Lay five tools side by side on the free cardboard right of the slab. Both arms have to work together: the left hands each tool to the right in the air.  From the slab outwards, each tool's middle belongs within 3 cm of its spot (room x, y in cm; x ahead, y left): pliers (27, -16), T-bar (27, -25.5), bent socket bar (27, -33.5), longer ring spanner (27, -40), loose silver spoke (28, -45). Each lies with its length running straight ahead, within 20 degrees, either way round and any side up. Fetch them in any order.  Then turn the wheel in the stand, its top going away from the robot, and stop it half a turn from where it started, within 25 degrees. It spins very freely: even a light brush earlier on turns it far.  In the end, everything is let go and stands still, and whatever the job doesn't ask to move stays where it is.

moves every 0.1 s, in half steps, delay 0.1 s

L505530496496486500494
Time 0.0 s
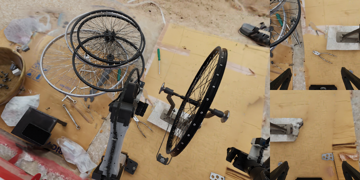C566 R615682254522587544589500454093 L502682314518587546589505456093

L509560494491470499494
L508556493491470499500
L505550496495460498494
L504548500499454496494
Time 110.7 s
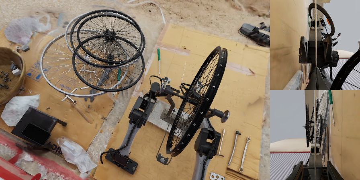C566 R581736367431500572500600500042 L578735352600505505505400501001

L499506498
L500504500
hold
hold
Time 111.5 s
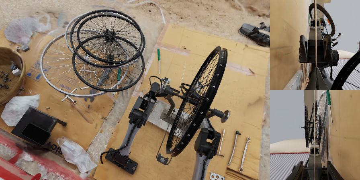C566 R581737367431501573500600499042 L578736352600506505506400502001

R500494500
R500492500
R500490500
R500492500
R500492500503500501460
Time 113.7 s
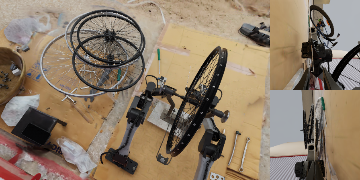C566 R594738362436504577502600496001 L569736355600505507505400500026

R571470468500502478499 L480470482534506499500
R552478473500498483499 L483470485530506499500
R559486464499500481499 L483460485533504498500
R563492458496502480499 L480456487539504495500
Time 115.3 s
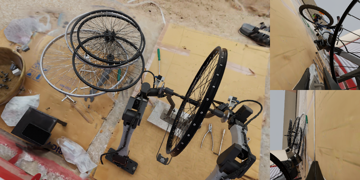C566 R629736337453532582536592485001 L562729349600501503502414448026

R537508421487502473499 L473466481540502499500
R532504434489502478499 L479470485534502499500
R533506431489502478499 L478468483536500499500
R531510427489500477499 L477470481536500499500
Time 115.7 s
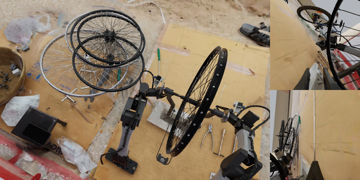C566 R636738327460541582546586479001 L560727347600500502502423436026

R531514417485500474499 L474472478539500500500
R526508430487500479499 L477472485534500499500
R528506429487498477499 L476470484536500499500
R526506425487498477499 L476472482537502500500
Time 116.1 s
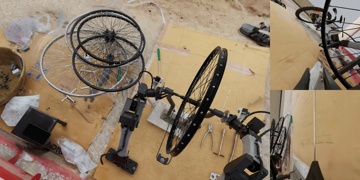C566 R642741317467550580555579473001 L558725345600499502501433426026

R528512414483498474499 L474474478539502500500
R523508427486498482499 L478474483532500500500
R525506428486498480499 L477478481530500501500
R524508424485496478499 L477480479532500500500
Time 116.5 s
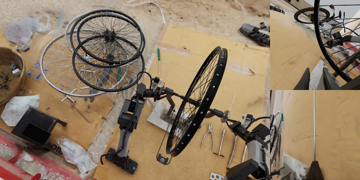C566 R648743307474559577563571467001 L555723343600499502501446416026

R526512412482496477499 L473478476537500500500
R521506427484496482499 L477480481530500501500
R523506427484496481499 L477478481530500501500
R521508423483494479499 L477480481532500500500
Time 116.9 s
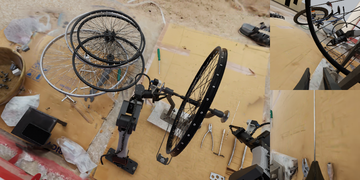C566 R654745296482566573570561462001 L553721341600498502501460409026

R523510411480494478499 L473482476532500500500
R518504426484496482499 L477484481526500500500
R520504425483496483499 L479482478530502501500
R517506422483494483499 L479480478532502500500
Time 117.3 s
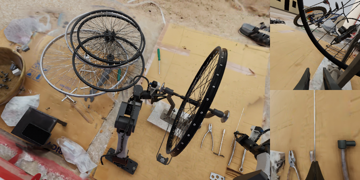C566 R659747285490573568576549458001 L550719339600498502501473404026

R522508414479494480499 L474480474535500501500
R515506425483496485499 L479484478526500500500
R517504424483494485499 L479486478528500500500
R517506424483492483499 L479486478529500502500
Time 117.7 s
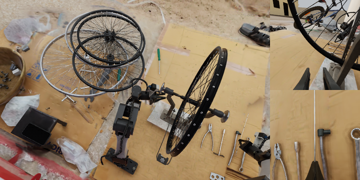C566 R665748274498579562581537455001 L548717337600497501501488401026

R522508414480492482499 L475486475534500499500
R514506428482494488499 L479482478528500500500
R514504426481494486499 L480484478528500500500
R514506426481494486499 L482486475530500501500
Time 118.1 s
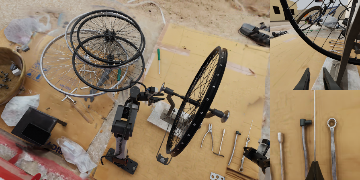C566 R670750263506583555584525453001 L546716335600497501501502400026

R518508415480492482499 L478482472535500501500
R517504429484494487499 L480484478528500500500
R521506429485494484499 L480488476528500500500
R523508428484492482499 L481492473529500502500
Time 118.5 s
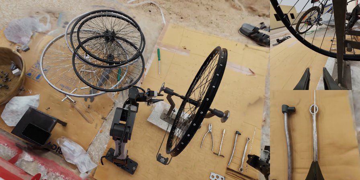C566 R675752251514587548587513452001 L544713333600496500501520402026

R524510426482492481499 L479488469532500500500
R519522439486494486499 L478478466542500498500
R511534461489494489499 L477480464547500499500
R500540483494494496499 L477480459551502499500
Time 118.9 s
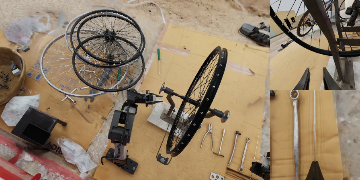C566 R679755242520588542588503452001 L542712329600496500501535406026

R495542493497494499499 L479476459556502499500
R494532496 L480476456558502499500
R490530496498496505499 L483482457554500500500
R487528494499496509499 L485486456551500499500
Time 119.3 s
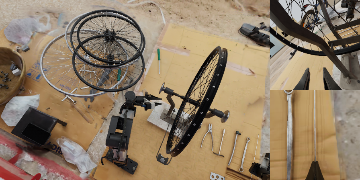C566 R680757241524588542588498453001 L539707324600495498502562421026

R484528493497498510499 L488486458551500499500
R483528494498498512499 L490486459551502499500
R483528494498498512499 L490484459551502497500
R483528494498498512519 L494482457551504497500
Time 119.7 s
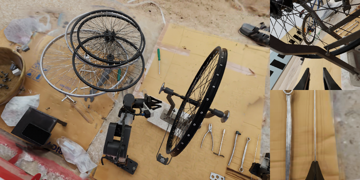C566 R681758241524588541589497454002 L538703319600494496502582443026

R485520495499498509519 L498482456551504497500
R488480498500500506515 L499480460546504497500
R491442499 L500484463540504497500
R496410501 L504490466532504498500
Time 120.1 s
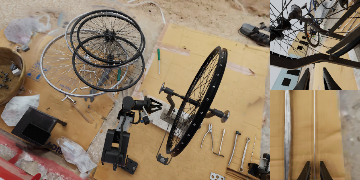C566 R679761240520589540589501454019 L538698314599493492504595468026

R504412505 L502498473519502499500
R511390506503500492500 L502496473519502499500
R509382505503500492500 L504496473519504499500
R504372505504500494500 L505490470525504499500
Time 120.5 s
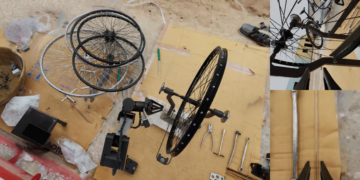C566 R678753240517590540589503454020 L538695311599493489505599485026

R501394504504500494500 L507482463532504498500
R499422503504500494500 L508478460537506496500
R494450502 L511474457541506495500
R497462503 L512476461543506494500
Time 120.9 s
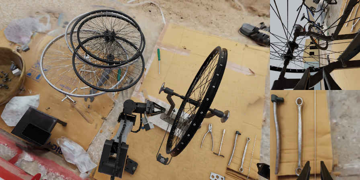C566 R679743240518590540589502454020 L540690306599493485508599506026

R501460504504500494500 L512474461545506493500
R504460505503500492500 L511470461546506492500
R507460506505500491500 L508480476530504495500
R509466505505500491500 L505480481528504495500
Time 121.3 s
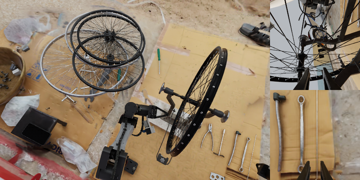C566 R678742240517590539589503454020 L542685300597493479513594531026

R507478506504500494500 L505482481525504497500
R503494503 L506478478526504496500
R501504502 L503484481518504497500
R500506500 L502490484512502497500
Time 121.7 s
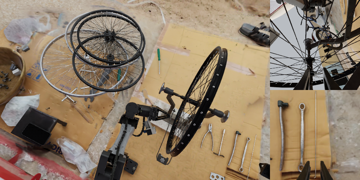C566 R679738240520589541589501454020 L543681297597494475517587546026

R502506499 L503494486508502499500
R502506499 L502492484512502497500
R502506499 L502488484514502497500
R500506500 L502486484514502497500
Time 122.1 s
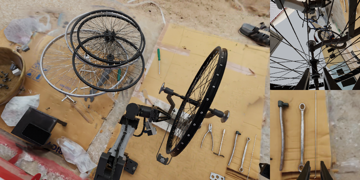C566 R679738240520589541589501454020 L544680295596494473520583553026

R500506500 L503486486512502497500
R500506500 L502488488508502499500
R500506500 L500494494
R498506501 L499500496
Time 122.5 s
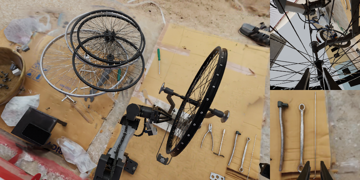C566 R679738241521589542589500454020 L544678294596494472522577560026

R497506499 L499502496494500502500
R497506499 L499500496493500503500
R497506499 L499502496493500503500
R497506499 L499500496494500502500
